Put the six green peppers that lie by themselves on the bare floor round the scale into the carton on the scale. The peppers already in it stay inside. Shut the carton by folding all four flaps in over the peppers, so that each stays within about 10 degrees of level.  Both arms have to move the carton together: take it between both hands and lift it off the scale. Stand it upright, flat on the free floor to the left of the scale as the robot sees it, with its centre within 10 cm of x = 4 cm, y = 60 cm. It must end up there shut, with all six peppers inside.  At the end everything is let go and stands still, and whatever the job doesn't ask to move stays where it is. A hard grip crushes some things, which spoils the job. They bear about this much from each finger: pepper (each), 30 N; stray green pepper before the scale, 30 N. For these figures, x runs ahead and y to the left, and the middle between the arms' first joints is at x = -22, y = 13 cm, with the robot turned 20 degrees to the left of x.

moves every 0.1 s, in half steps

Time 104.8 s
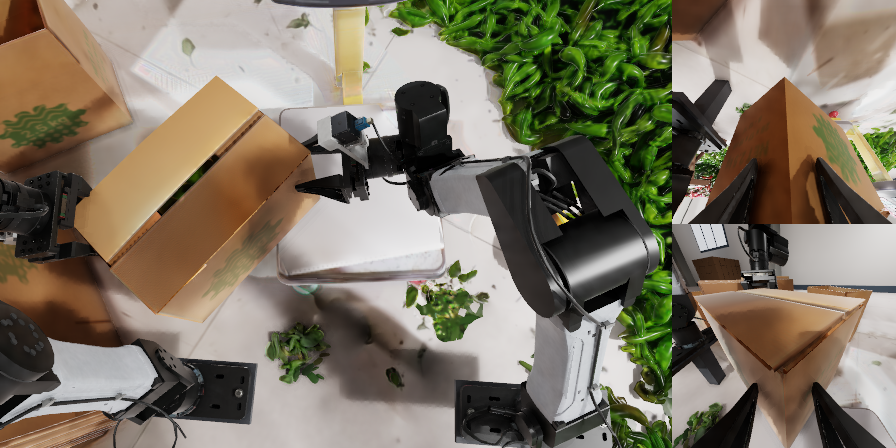C574 R476659316401511491491502600058 L410658292537593505494497600061

R380416475534454533500 L532458516503490452500
R379420473534456533500 L531460520503490450500
R379420471535458531500 L532462524503492452500
R379424471535460531500 L535466531503492452500
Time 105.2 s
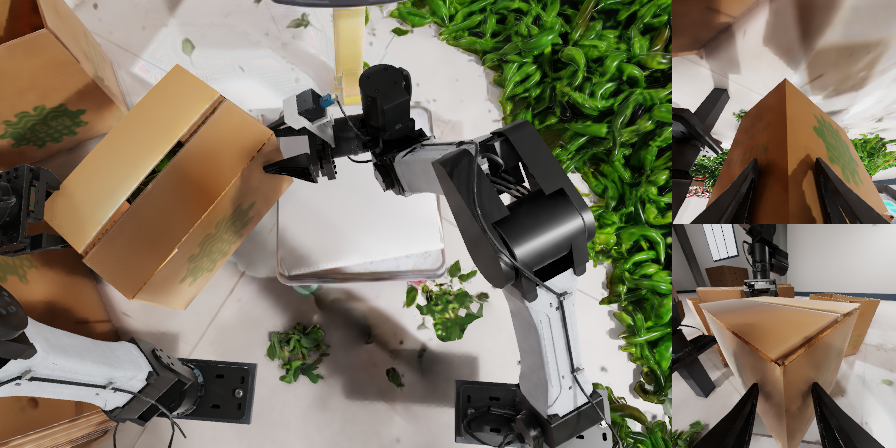C574 R464658323401505486486501599057 L399659295537593506489497599060

R379428471535462531506 L536466535505492452500
R381432471535464529500 L539472542505494452500
R381436471535464529500 L542476547505494452506
R391444475534466527500 L551488554507496454500
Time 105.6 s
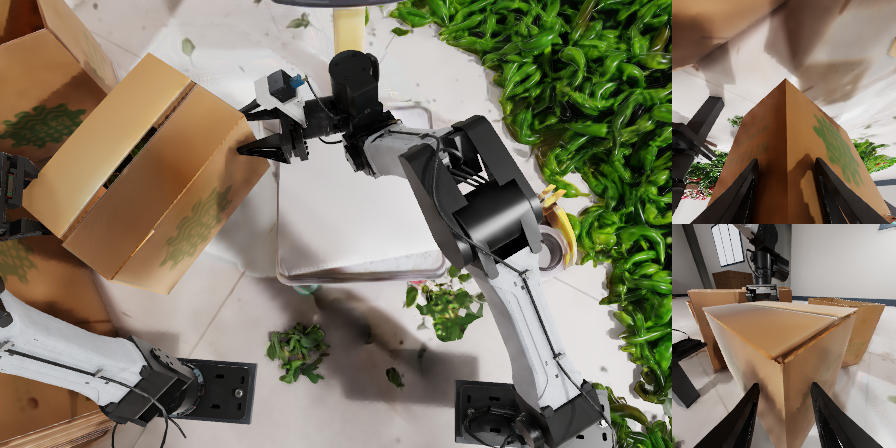C574 R454660331402501482482500598055 L389662301537593507487497599059

R398456479534468527500 L558496560506496456500
R412472479532470522506 L567508564506496456500
R421486479529472520500 L573518569507496461500
R433498475527474517500 L580526570509498461506
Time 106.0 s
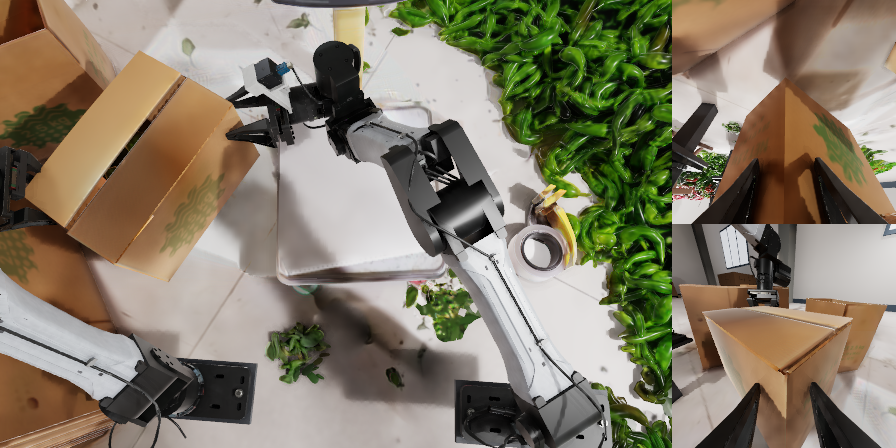C574 R448667340402499478478497598054 L385670306538592506485499599058

R440500470530476516500 L587528569511498463500
R446498461530476516500 L592528562511500461500
R445494455530476514500 L593526556511498461500
R445490449532474514500 L595522546511498461500
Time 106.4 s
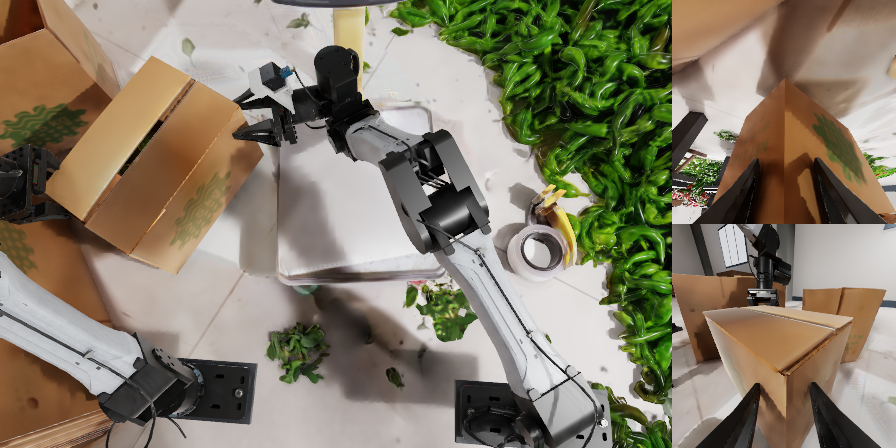C574 R448677345402500478478499598054 L384680311537593506486499599057

R444488443532474514500 L594520540511498461500
R444482441532474516500 L595516536511498461500
R442480438532474516506 L595512536511498461500
R443474436532474516500 L595508536511498461500
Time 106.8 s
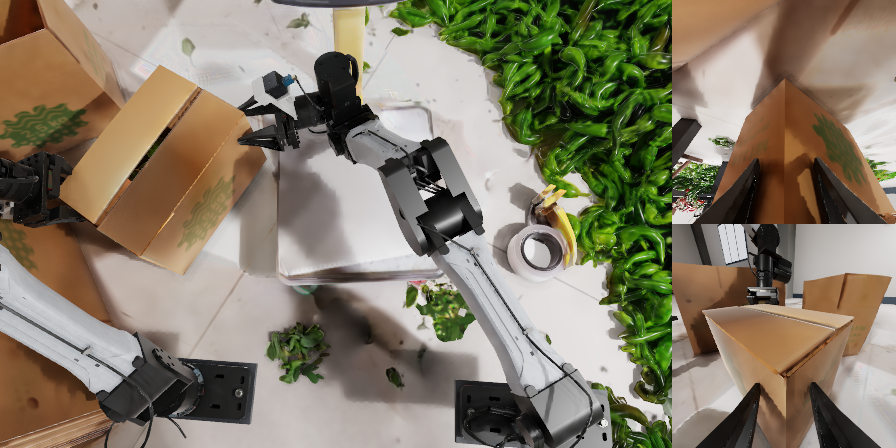C574 R448684346403501478478499597054 L385688312536593506485499599057

R443470436532474516500 L595504534512500459500
R443470434526474515500 L594496532509500461500
R444474432522474512500 L592490530509500461500
R444478428518474512500 L591486527509500463500
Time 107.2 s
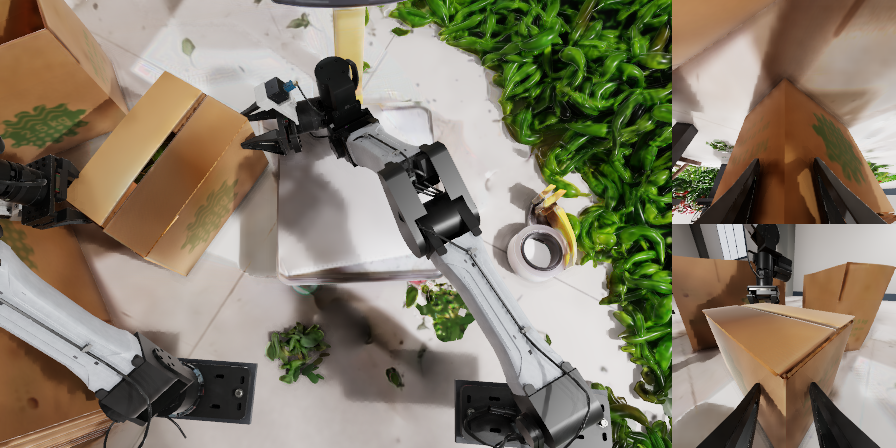C574 R448688346403503478478500597053 L384692313536593506485499599056

R444484428515476509500 L591484525509500463500
R448490429515476509500 L587488523507500465500
R450500432511478508500 L586490520506502467500
R452504432509478508500 L584494520506502467506
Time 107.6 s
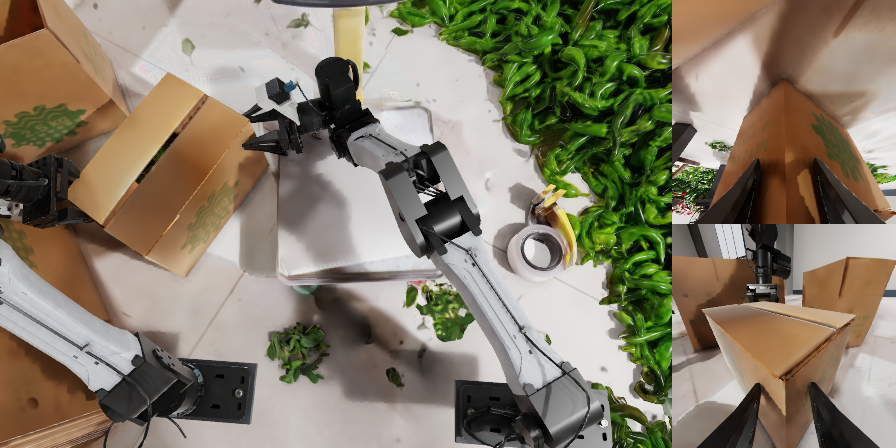C574 R449690346402503478478502598052 L385692313536593506485499599056

R452506432509478506500 L580496517506502469500
R452506432509478506500 L575498514506502471500
R454512432507480505500 L573500514506502471500
R455516435505480505500 L569502513505502472500
R457522435504482503500 L567504511503502474500
R459526435502482502500 L565506510503502474500
R459526435502482502500 L565506510503502474500
R459526435502482502500 L565506510503502474500
R459526435502482502500 L565506510503502474500
R459526435502482502500 L565506510503502474500
R459526435502482502500 L565506510503502474500
R459526435502482502500 L565506510503502474500
R459526435502482502500 L565506510503502474500
R459526435502482502500 L565506510503502474500
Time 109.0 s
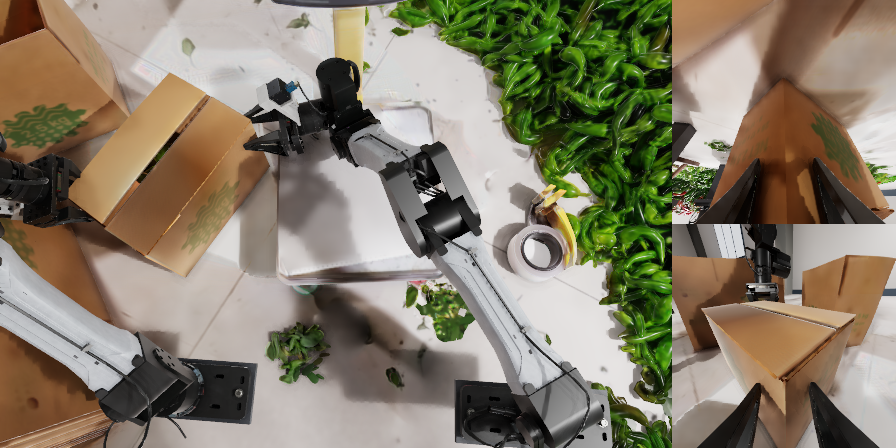C574 R449690346402503478478502598052 L385692313536593506485499599055

R471526450502486502518 L550510507502502480515
R480526464502490502518 L534514502500502488515
R486526475502494502533 L525516499498502491532
R496526489504500503523 L512518490497500495523
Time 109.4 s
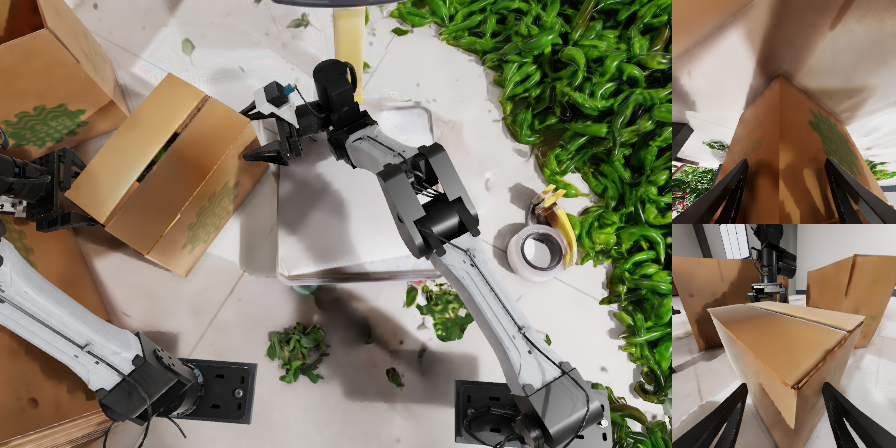C574 R448690344403503475475502597086 L386692315537593507486498599086

R516516491505504505512 L508496487494502497512
R540508495507508505500 L505474485494500499500
R562494493509510508500 L503444484
R569462501514512513500 L499418486495500503500
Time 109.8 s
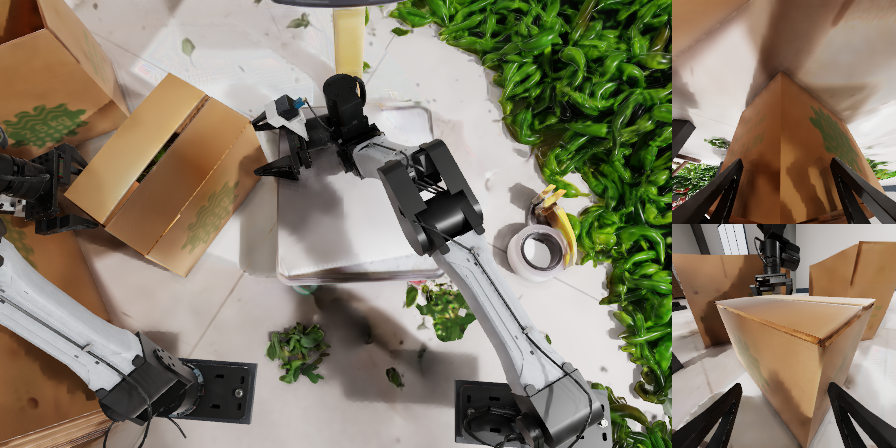C574 R453695340403503475476506597092 L386689314538592507486499599092

R566434508521512516500 L496404487497500506500
R546440517521512516500 L497408485497500506500
R527450519520510514500 L502426480493500503500
R509464516517508509500 L504444476490500500500
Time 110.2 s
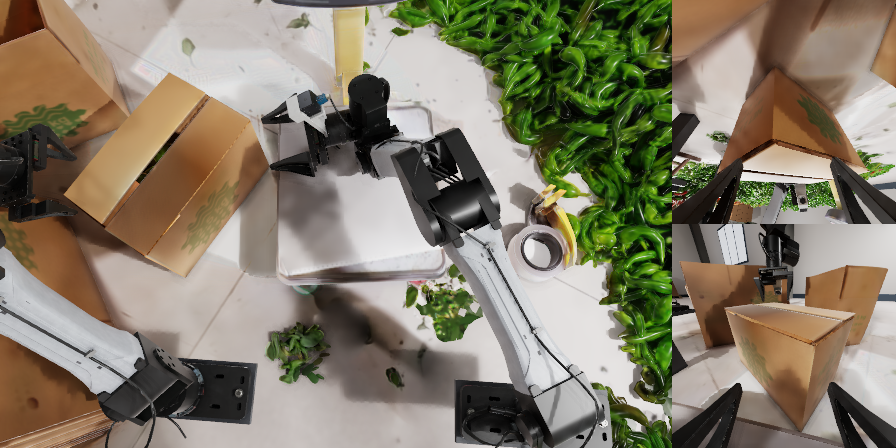C574 R460689341402500479479500598092 L385676316534593509486496599092

R502474509513506507500 L508456477490500498500
R502478509511506506500 L506460479492500499500
R502480511509508506500 L506462481494500501500
R502480511509508506500 L503464482
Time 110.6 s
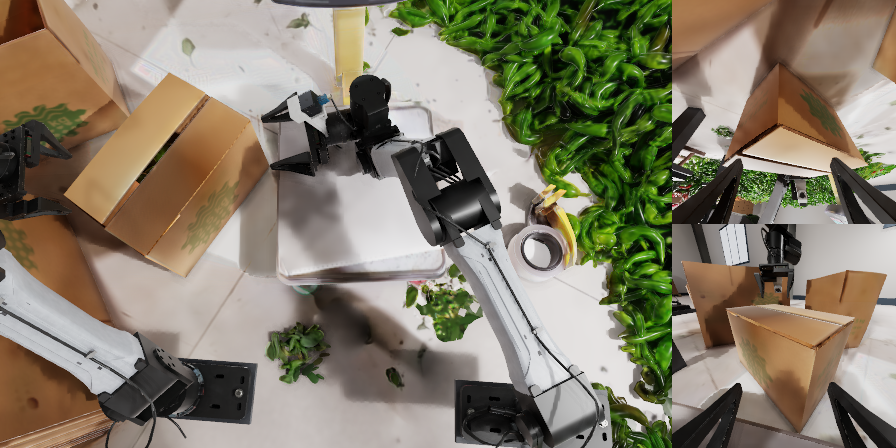C574 R461688341402499479479498598092 L385672315535593507486498599092

R500484510507506503500 L501466484
R500488510506506503500 L501466486
R500494508 L501466486
R501500506 L501472484
